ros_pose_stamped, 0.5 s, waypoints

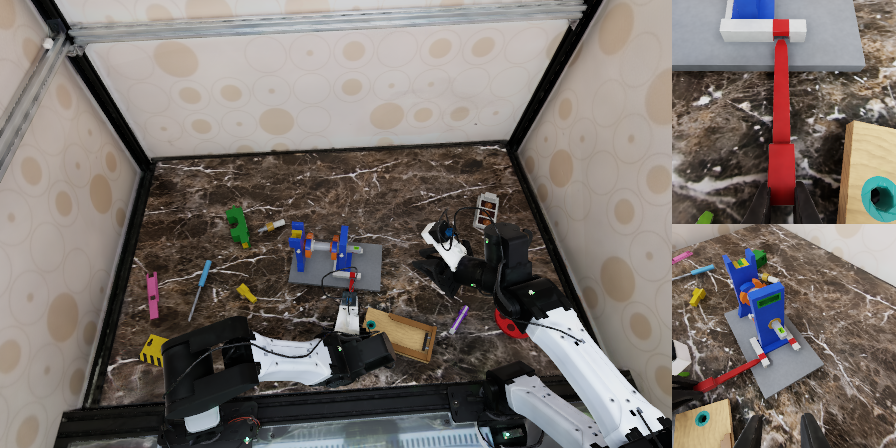R 255 -158 200, 56 65 -51, 76 -65 0, 23. L 182 -2 27, 69 -13 -72, -17 -98 1, 15. Camera -113 46 927, 54 -4 -84, -7 -100 0
right_pose: {position: {x: 0.2546, y: -0.1576, z: 0.1999}, orientation: {x: -0.791, y: -0.362, z: -0.448, w: 0.207}}
right_gripper: {position: 0.0231}
left_pose: {position: {x: 0.1819, y: -0.0017, z: 0.0268}, orientation: {x: 0.923, y: -0.078, z: 0.375, w: 0.039}}
left_gripper: {position: 0.0154}

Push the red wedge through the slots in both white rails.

right_pose: {position: {x: 0.2545, y: -0.1576, z: 0.1999}, orientation: {x: -0.791, y: -0.363, z: -0.448, w: 0.207}}
right_gripper: {position: 0.0239}
left_pose: {position: {x: 0.1959, y: -0.0034, z: 0.0267}, orientation: {x: 0.924, y: -0.078, z: 0.374, w: 0.037}}
left_gripper: {position: 0.0000}
